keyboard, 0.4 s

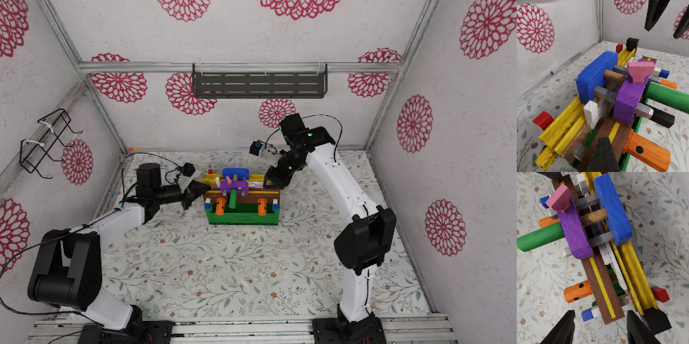R 29 634 498, -49 86 18, 38 3 93, 49. L -174 687 504, 85 32 43, 45 1 -89, 0. Camera 881, -1 77 64, 100 1 0

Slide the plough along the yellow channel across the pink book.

R> r1 L> d8 f3 w3 i1 e1
